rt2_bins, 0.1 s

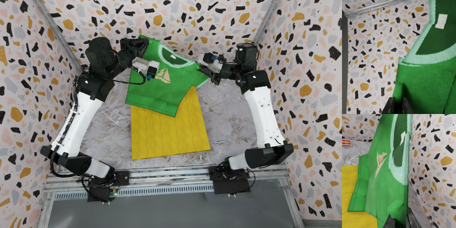R 344 -145 410, 53 77 -36, 83 -38 42, 12. L 370 66 523, 74 -67 -1, 13 16 -98, 11. Camera -172 8 960, 49 -3 -87, -6 -100 1

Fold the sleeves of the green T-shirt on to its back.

0 135 129 133 122 116 125 255 134 130 127 125 128 131 255
